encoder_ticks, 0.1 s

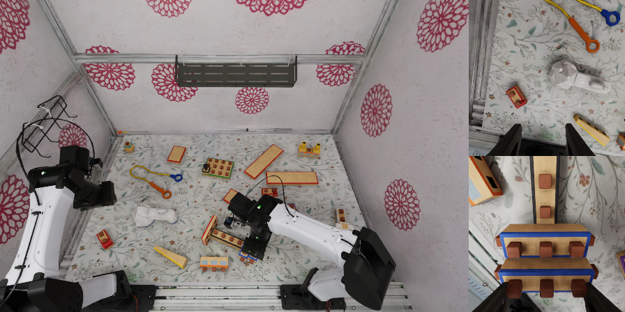R joints 51 80 58 -68 0 -16, 142 -131 101, 2 1 -100, 92 -40 1, 77. L joints 12 71 77 -79 0 -1, 237 350 223, 29 6 -95, 20 -98 0, 45. Camera -130 -65 890, 63 1 -77, 0 -100 -1
2624,2959,2707,1278,2046,1869,77,2180,2859,2918,1154,2052,2040,45

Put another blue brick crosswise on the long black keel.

2625,2961,2700,1285,2047,1870,36,2180,2859,2918,1154,2052,2040,46
